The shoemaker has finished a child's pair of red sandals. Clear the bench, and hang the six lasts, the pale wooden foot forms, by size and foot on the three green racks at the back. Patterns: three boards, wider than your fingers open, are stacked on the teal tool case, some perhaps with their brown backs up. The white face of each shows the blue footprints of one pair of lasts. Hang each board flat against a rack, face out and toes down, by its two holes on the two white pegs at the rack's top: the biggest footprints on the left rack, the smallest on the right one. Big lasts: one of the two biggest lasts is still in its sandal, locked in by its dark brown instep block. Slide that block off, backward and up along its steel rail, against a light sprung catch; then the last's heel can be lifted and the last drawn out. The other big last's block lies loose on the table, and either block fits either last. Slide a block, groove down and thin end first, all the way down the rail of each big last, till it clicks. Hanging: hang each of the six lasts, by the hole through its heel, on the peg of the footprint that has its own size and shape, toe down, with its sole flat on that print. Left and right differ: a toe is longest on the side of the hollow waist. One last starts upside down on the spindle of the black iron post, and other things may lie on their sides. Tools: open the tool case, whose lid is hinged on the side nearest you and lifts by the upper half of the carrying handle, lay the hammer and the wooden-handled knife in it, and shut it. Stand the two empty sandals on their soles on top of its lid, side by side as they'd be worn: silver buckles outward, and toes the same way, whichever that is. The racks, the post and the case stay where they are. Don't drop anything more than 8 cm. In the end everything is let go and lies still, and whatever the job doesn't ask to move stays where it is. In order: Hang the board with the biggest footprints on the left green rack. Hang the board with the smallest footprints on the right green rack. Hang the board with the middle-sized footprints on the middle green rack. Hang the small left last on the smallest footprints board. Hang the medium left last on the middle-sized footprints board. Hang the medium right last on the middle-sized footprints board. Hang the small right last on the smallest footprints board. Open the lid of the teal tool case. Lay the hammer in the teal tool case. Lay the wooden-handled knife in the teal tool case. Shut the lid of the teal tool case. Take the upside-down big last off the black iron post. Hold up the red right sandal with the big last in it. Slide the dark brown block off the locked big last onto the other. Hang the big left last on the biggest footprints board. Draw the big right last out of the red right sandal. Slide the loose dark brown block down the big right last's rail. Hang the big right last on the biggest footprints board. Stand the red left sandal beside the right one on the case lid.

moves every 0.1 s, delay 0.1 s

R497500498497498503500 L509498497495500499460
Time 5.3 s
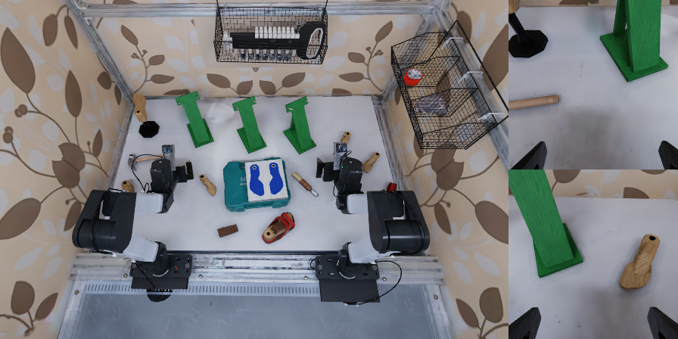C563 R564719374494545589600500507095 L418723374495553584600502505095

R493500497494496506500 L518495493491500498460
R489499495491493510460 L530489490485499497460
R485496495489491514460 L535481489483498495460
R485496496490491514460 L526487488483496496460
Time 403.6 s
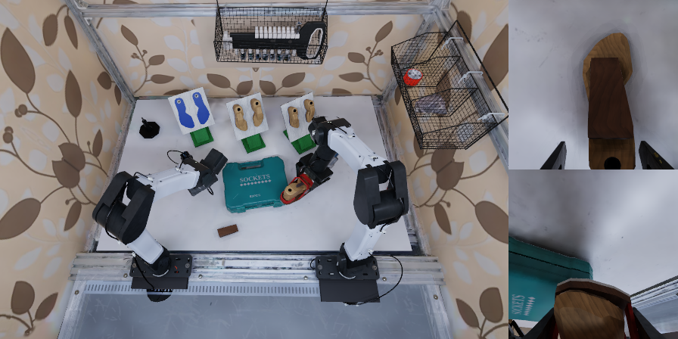C563 R537713344472593476562499421061 L439730357469587538580502560062

L500505508
L499507507
L499508507
L499508507
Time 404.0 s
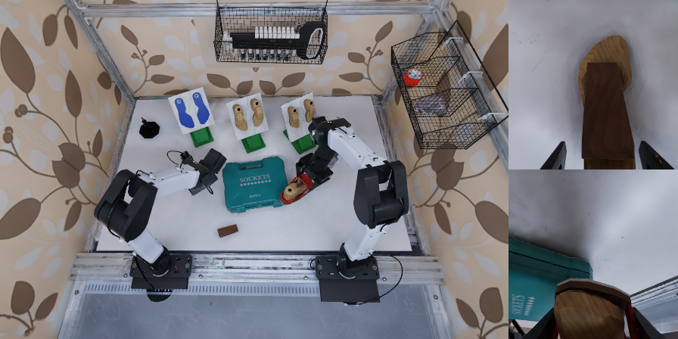C563 R537713344472593476562499421061 L439732358469587539580501560062

L499506507
L500503505
L501501504
L501500503
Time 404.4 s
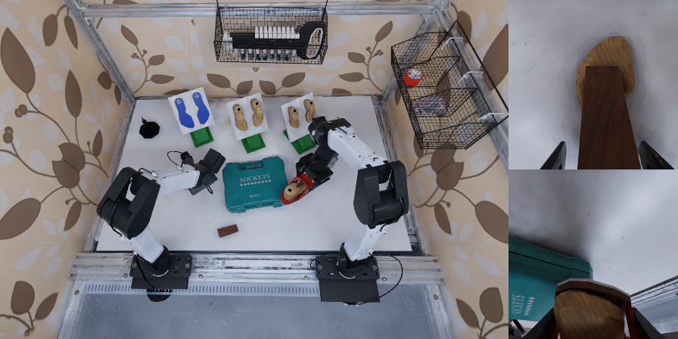C563 R537713344472593476562499421061 L439734359470587539580500560062

L501501502
L500500502
hold
hold
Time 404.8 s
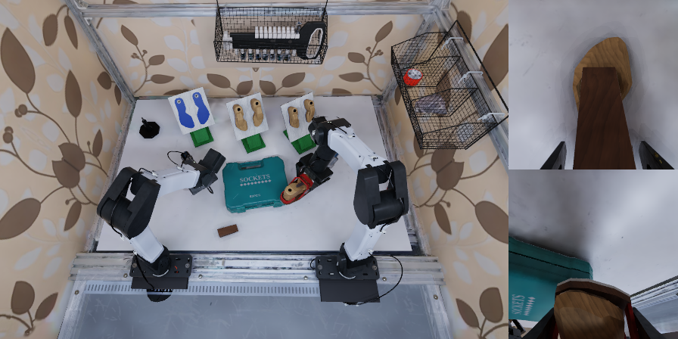C563 R537713344472593476562499421061 L439734360470587540580500560062

hold
hold
L500501500500500500460
L500501500500500500460
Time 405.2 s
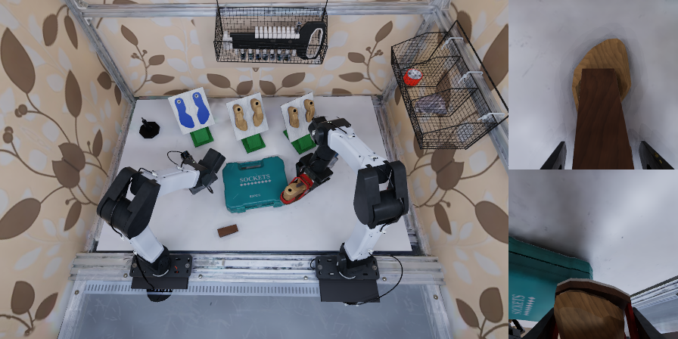C563 R537713344472593476562499421061 L439734360470587540580499560043

L500500500500500500460
L500500500500500500467
L500500500500500500467
L500500500500500500467
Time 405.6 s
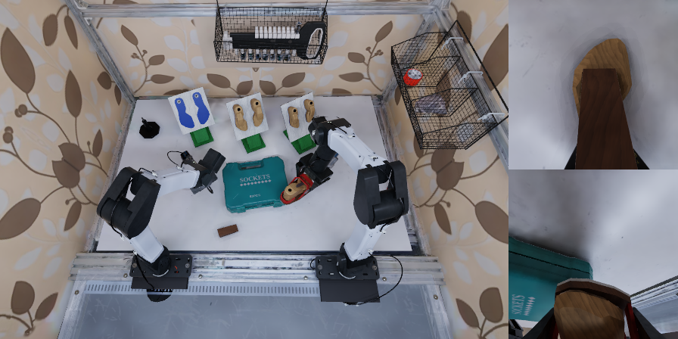C563 R537713344472593476562499421061 L439734360470587540580500560034

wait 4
L502493502501500499490
L503486504503500498490
L503475504503500498490
L502464503503500498490
L500457505504497499490
L498455507506494499490
L490467506504488501490
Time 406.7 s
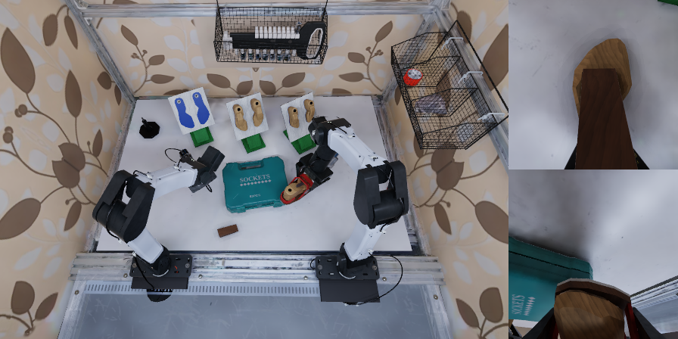C563 R537713344472593476562499421061 L439727360471587540580499561034

L482479503502483502490
L475482503502477503490
L472484504502474503490
L472486505503473503490
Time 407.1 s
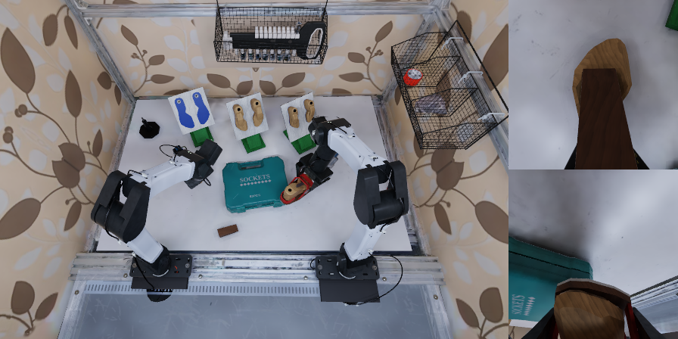C563 R537713344472593476562499421061 L434724361465588533568500573034

L472487505504472502490
L471490504504472503490
L471492504504472503490
L473495504503472502490
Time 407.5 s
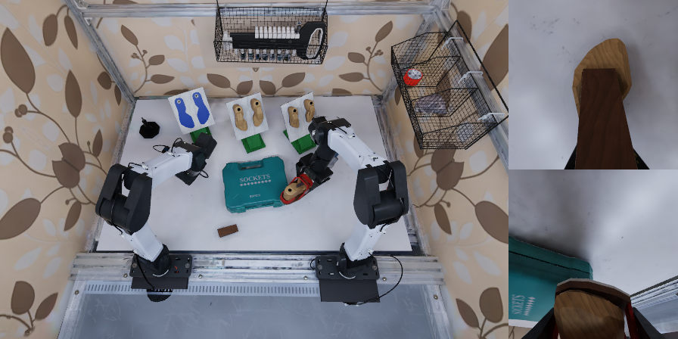C563 R537713344472593476562499421061 L427725362458588523546499589034

L475498503503472502490
L480501502502476501490
L485503500502479501490
L491505499502486501490
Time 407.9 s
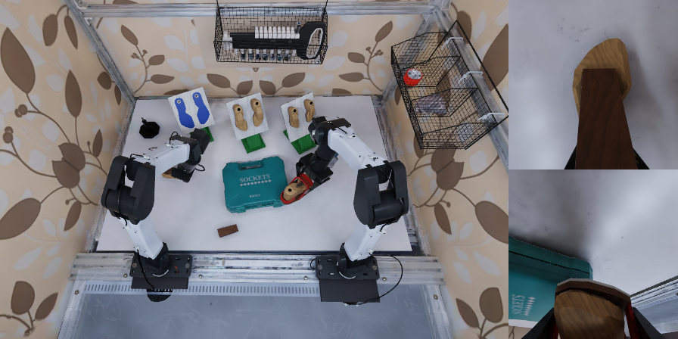C563 R537713344472593476562499421061 L420728363454588512524499597034

L496505500502492501490
L499505500502495501490
L499505501502497501490
L498506499502498501490
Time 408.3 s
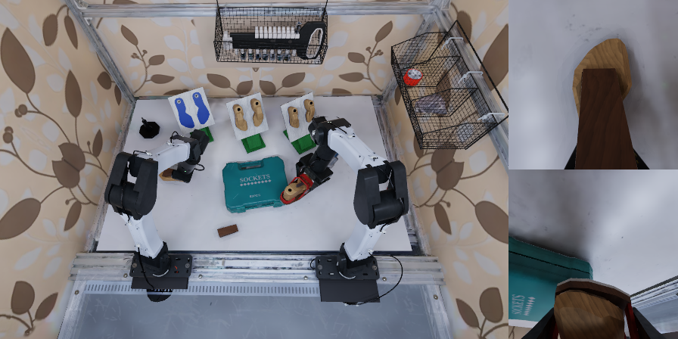C563 R537713344472593476562499421061 L420731363453588511518498598034

L498506499
L498506499
L499506500
L499504500
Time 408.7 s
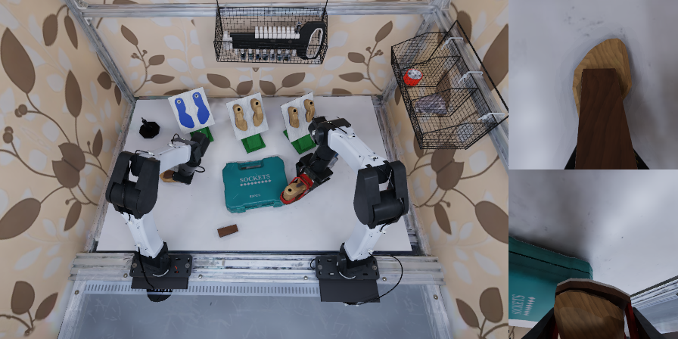C563 R537713344472593476562499421061 L419733363453588511518497598034

L499503499500499501490
L499503499499500501490
L499503499
L499503499
L499503499
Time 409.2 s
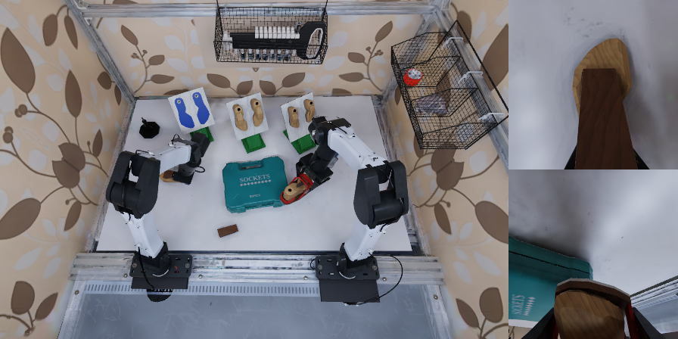C563 R537713344472593476562499421061 L419733363452587511518497598034

L500503499
L500502499
L501502499
L501502499
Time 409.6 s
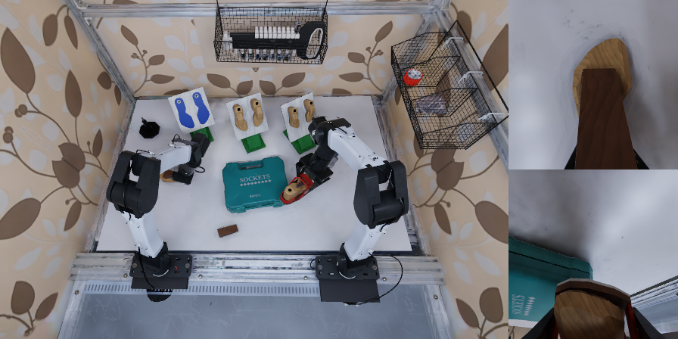C563 R537713344472593476562499421061 L419733363451587512518497598034

L501502499
L502502499499500499530
L502502498499500499530
L501501498499500499526
L500497499
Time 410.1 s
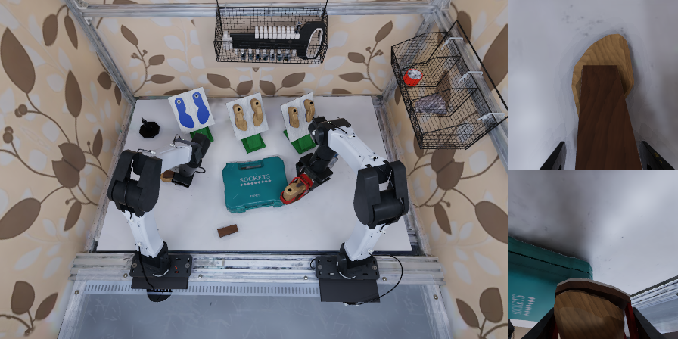C563 R537713344472593476562499421061 L419735363452587510518498598062

L500496500
L499495500
L503488502502501500500
L507481504504501500500
L513470502504501499500
L518460501504501499500
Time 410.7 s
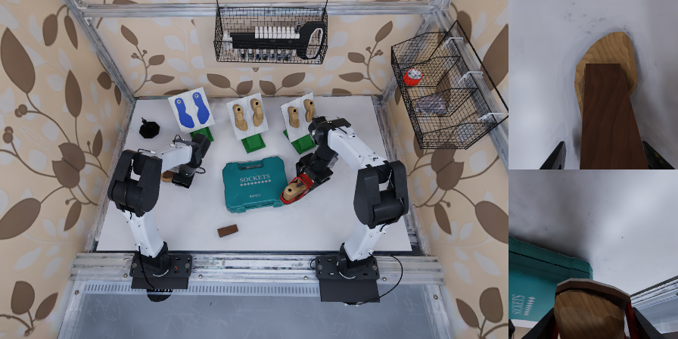C563 R537713344472593476562499421061 L420734362452587510518499598062

L522454500504501499500
L521454496
L514465493499503500500
L508474492496506501500
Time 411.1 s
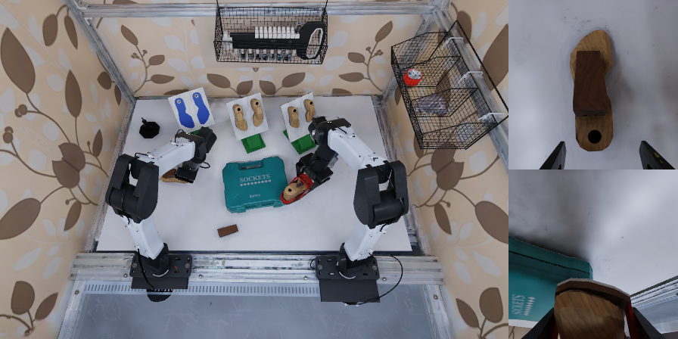C563 R537713344472593476562499421061 L427722363454587515521495598062

L502479493492511500500
L500480496490516500500
L500479499490521499500
L500478500489523498500
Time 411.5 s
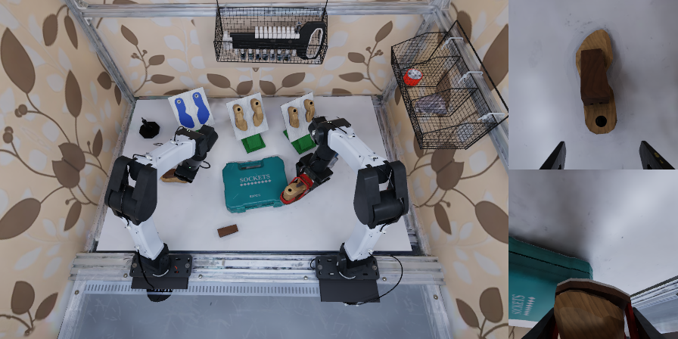C563 R537713344472593476562499421061 L427720361455588511532504595062

L499479501489525498500
L501480503489527498500
L502482503489528498500
L502483503489529498500
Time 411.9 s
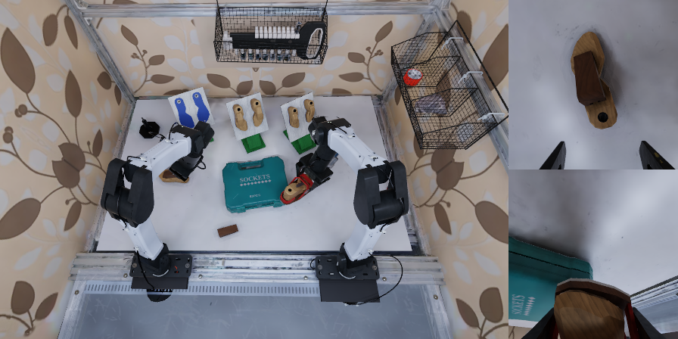C563 R537713344472593476562499421061 L427717361459590510553515584062

L501481504490529497500
L501480504491529497500
L501479504492530497500
L502479505492530497500
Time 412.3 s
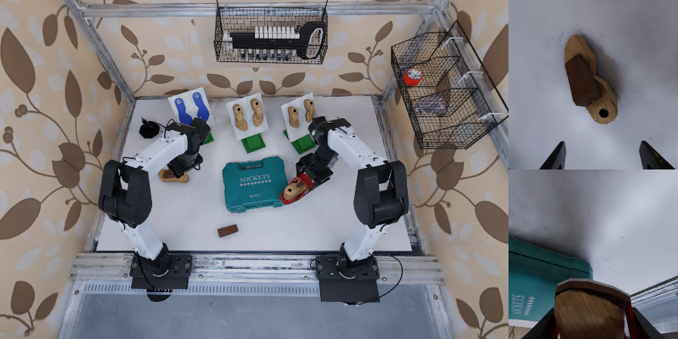C563 R537713344472593476562499421061 L427715361463593509573523565062

L501480505492530497500
L501481506493530497500
L500482505493530497500
L500483505494531497500
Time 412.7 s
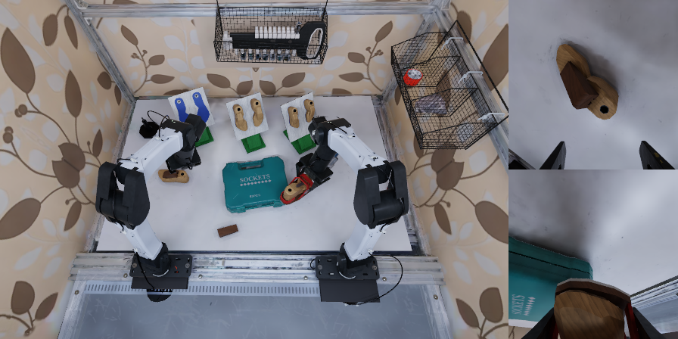C563 R537713344472593476562499421061 L426713361468594508588527540062

L500483506495531497500
L500484506495531497500
L501485506498523497500
L503486506500514498500
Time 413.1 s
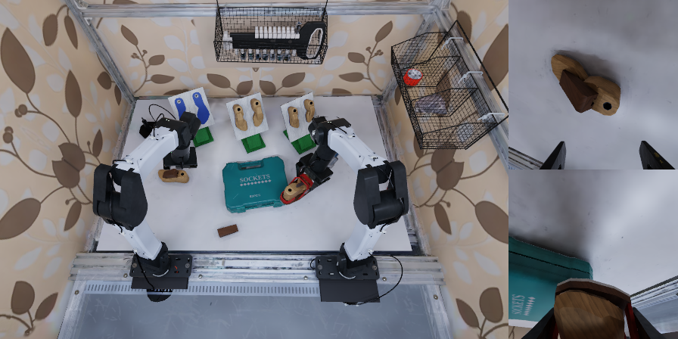C563 R537713344472593476562499421061 L425712361472596507595527513062

L503486506503508498500
L503486507504504498500
L503487507504503498500
L503487507505502498500
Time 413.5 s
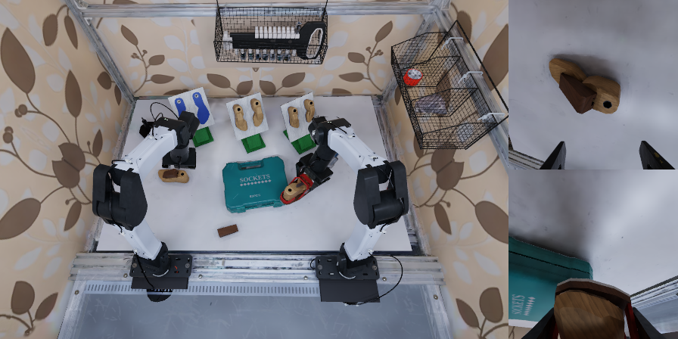C563 R537713344472593476562499421061 L426711362473596507596527507062

L502488506504501498500
L501492503503500499500
L501497502
hold
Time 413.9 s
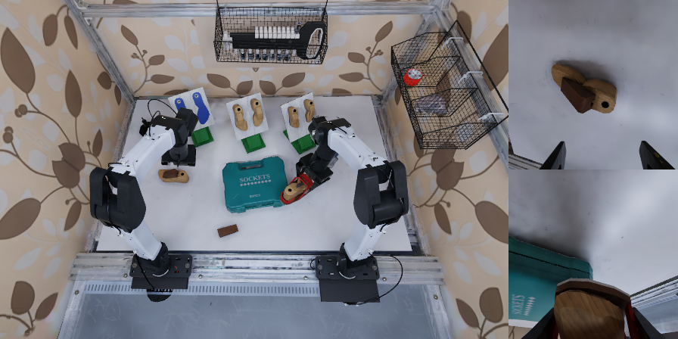C563 R537713344472593476562499421061 L426708363475596511597525507062

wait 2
L499501500497508500500
L498500501495516500500
L497500501493523499500
L496500502493526499500
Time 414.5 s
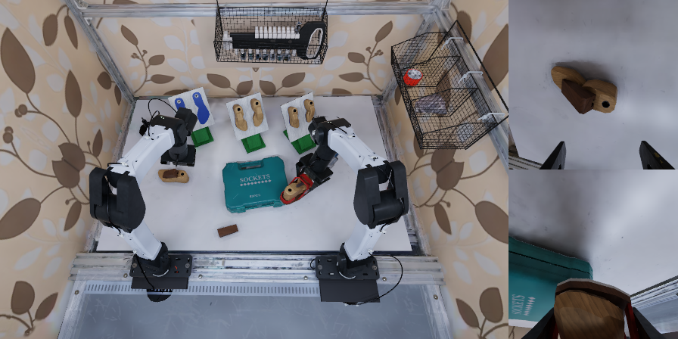C563 R537713344472593476562499421061 L426708363476596511597525496062

L497500501493529499500
L498501502493530499500
L499501502493530499500
L499501502493530498500
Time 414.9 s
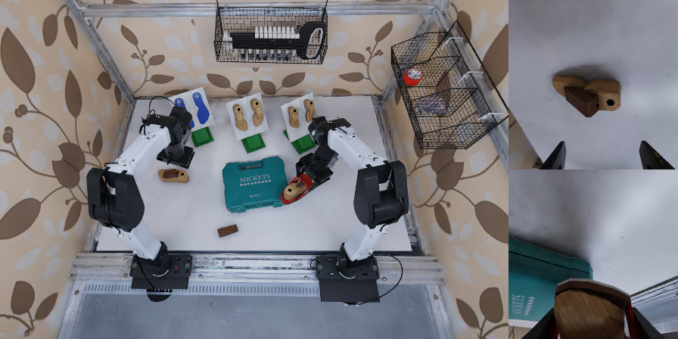C563 R537713344472593476562499421061 L424708363480597509593522469062

L499501503493531498500
L498502502493531498500
L498504502493531498500
L499506501493531498500
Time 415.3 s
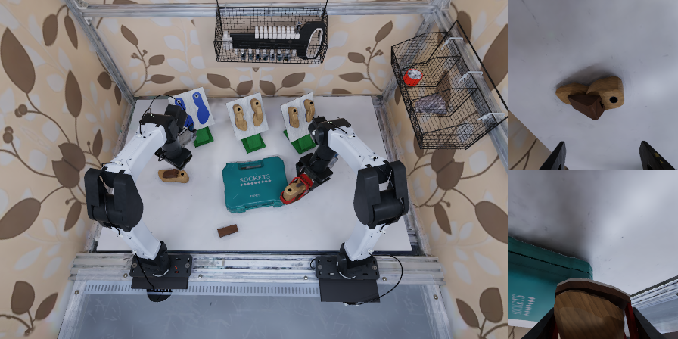C563 R537713344472593476562499421061 L422708364483598508581519444062

L499507501493531498500
L500508501493531498500
L500509501493531497500
L499511501493531497500
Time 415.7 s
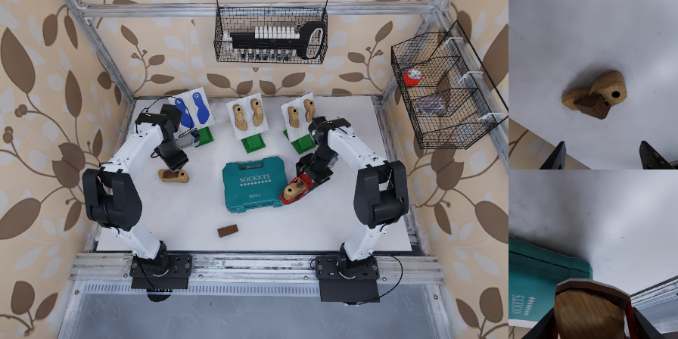C563 R537713344472593476562499421061 L421708364487599507562514422062

L500512500493531497500
L500514500493531497500
L501515500493532496500
L501517499493532496500
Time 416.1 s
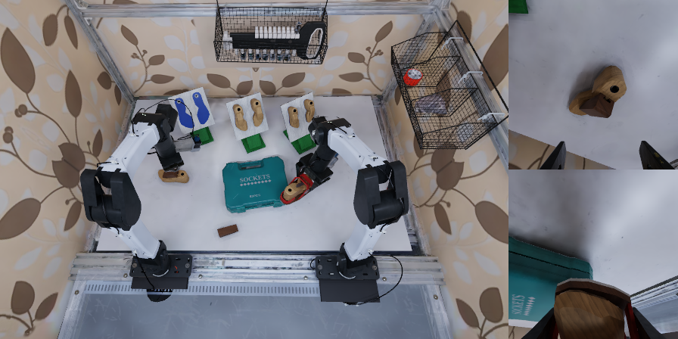C563 R537713344472593476562499421061 L420709364490599506537509408062

L501518499493531496500
L502519498493531496500
L503520497494531495500
L503521496494531495500
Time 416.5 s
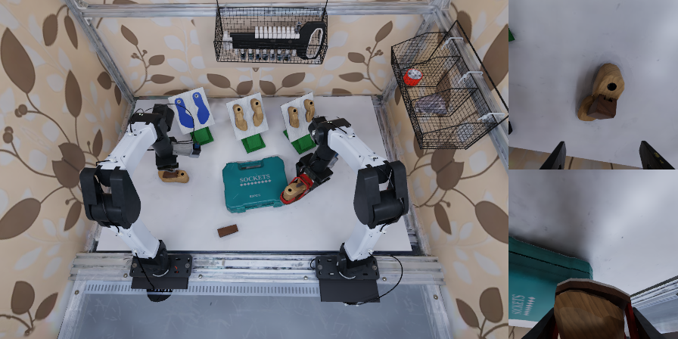C563 R537713344472593476562499421061 L419710364494600505510506401062

L503521495494528495500
L504520496495525495500
L504521496495517496500
L504523496496511497500
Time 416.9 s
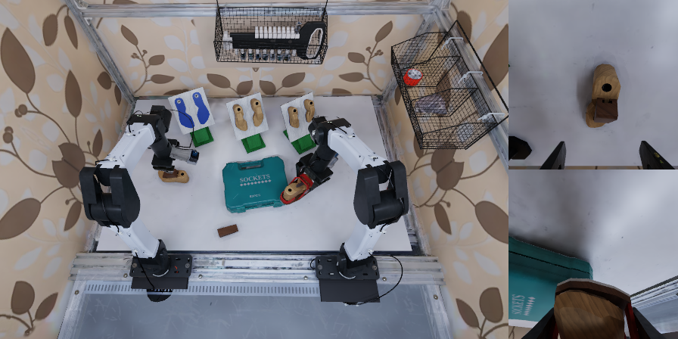C563 R537713344472593476562499421061 L419712364498600504487504401062

L504524496496506497500
L504524496496504497500
L504523497496502497500
L504520497496501498500
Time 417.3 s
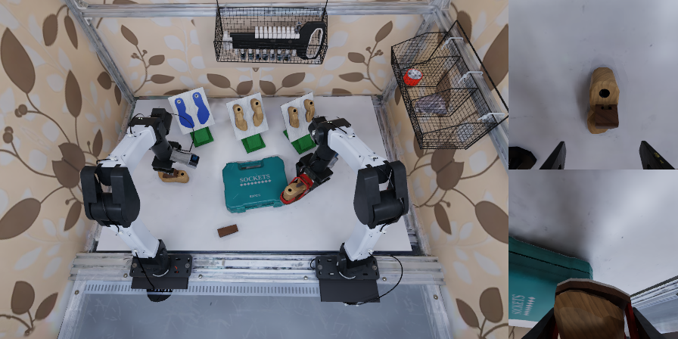C563 R537713344472593476562499421061 L419715364498600504482504402062

L503518496496501498500
L503516496496501498500
L503515495495501498500
L503515495495501498500
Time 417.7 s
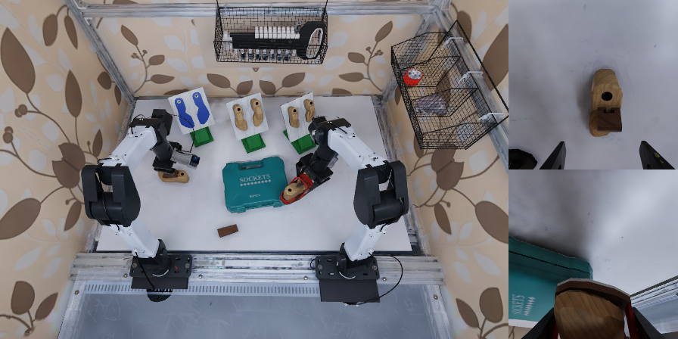C563 R537713344472593476562499421061 L419716364498600505482504402062

L503515494495501498500
L503512495496500498500
L502507496
L502502499
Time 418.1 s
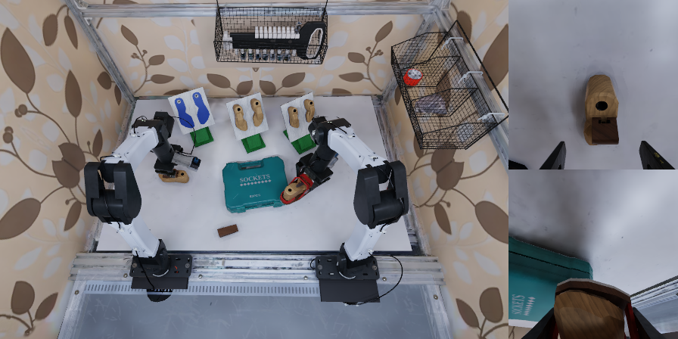C563 R537713344472593476562499421061 L419719363500600501481500402062

hold
hold
hold
hold
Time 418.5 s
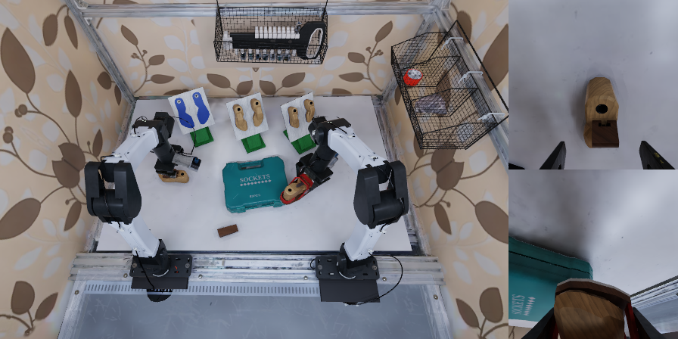C563 R537713344472593476562499421061 L420720363500600500481501402062

hold
L501500500
L501509500
L502519500
L503526500500499501500
L504526503
L503520506
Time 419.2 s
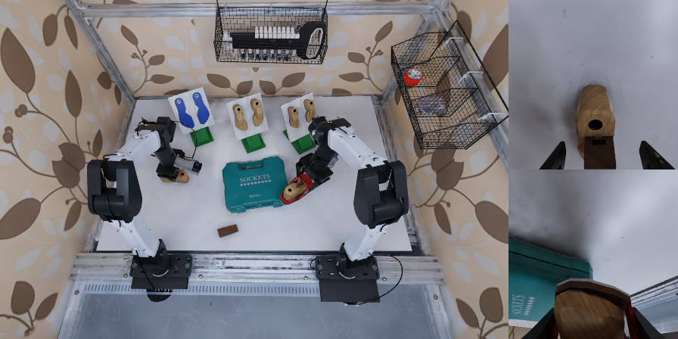C563 R537713344472593476562499421061 L420727361500600498482498402062

L503515508503499501500
L503512507
L504511505
L504510503
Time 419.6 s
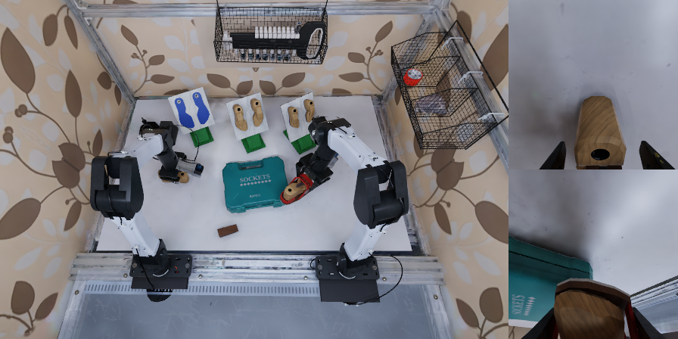C563 R537713344472593476562499421061 L420731362500600499483499402062

L503510503
L502508503
L500506503
L497503503
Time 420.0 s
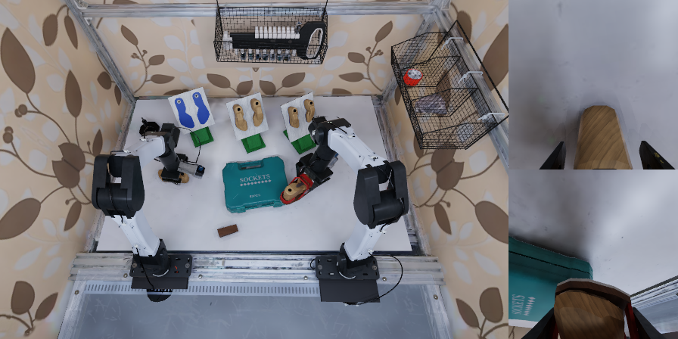C563 R537713344472593476562499421061 L420734362500600500483500402062

L497501502
L498501501
hold
hold
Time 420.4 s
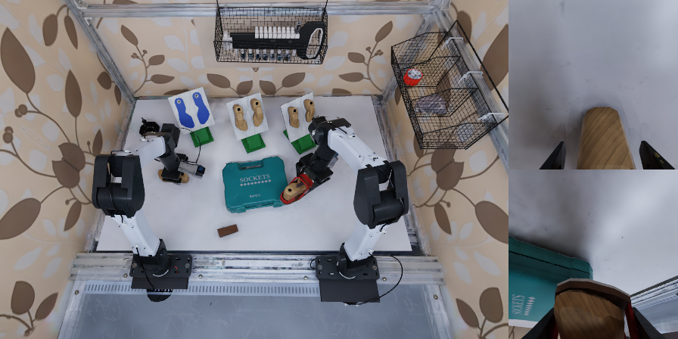C563 R537713344472593476562499421061 L420734363500600500483501402062

L499500501500501501460
L499500500500501501460
L499500500500501501460
L499500500500501500467
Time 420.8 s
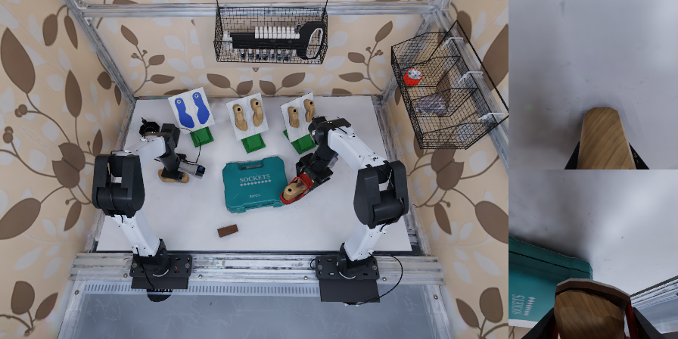C563 R537713344472593476562499421061 L421734363500600501483501402034

L499500500500501500467
L499500500500501500467
hold
hold
hold
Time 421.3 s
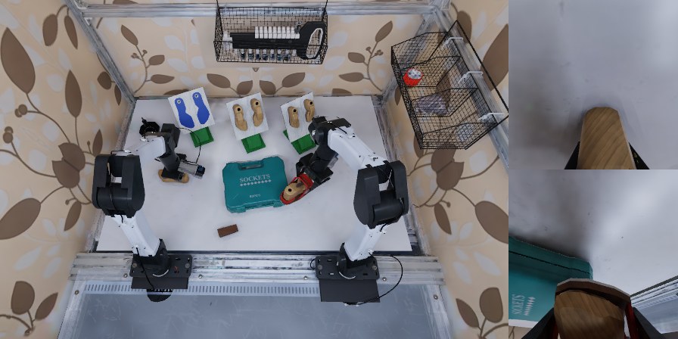C563 R537713344472593476562499421061 L420734363500600501482501402034

hold
L499493502501499500490
L500485504503499500490
L500474504
L499462503
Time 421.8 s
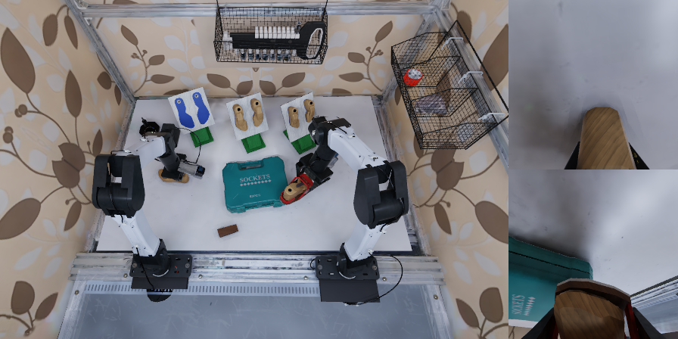C563 R537713344472593476562499421061 L420734362500600500481500402034

L498459504504497499490
L497459505506494499490
L499470504507489497490
L501479504507485495490
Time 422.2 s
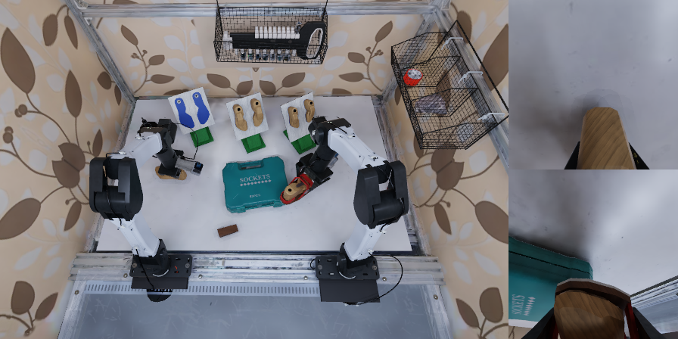C563 R537713344472593476562499421061 L419727363500600502484502401034

L504481507509480493490
L506480509510477492490
L508478512512474491490
L509477515513473491490
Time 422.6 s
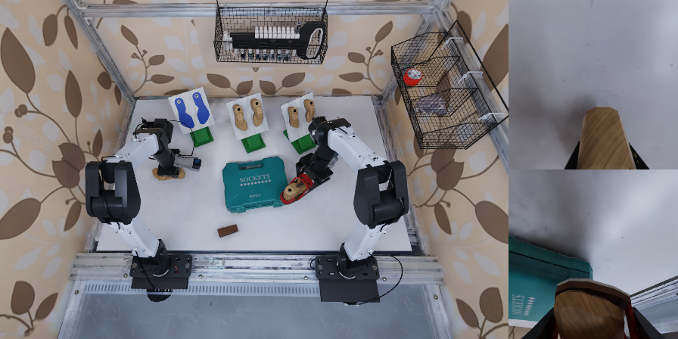C563 R537713344472593476562499421061 L419725363503600506502506400034

L509477516513473491490
L509477517513472491490
L510475519514472490490
L511474520515472490490
